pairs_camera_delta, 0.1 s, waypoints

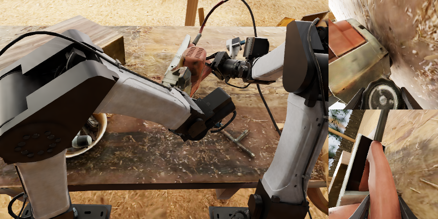R 163 -173 732, -65 -29 71, 59 40 70, 42. L 41 -4 606, -15 -25 96, -28 94 20, 52. Camera 542, 2 -63 -77

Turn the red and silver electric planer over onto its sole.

R: position x=+6 y=-26 z=-24 rotation rx=-0.7 ry=+9.9 rz=-7.8 grip=-42 | L: position x=+28 y=-17 z=-30 rotation rx=-2.7 ry=+10.6 rz=-12.2 grip=-40
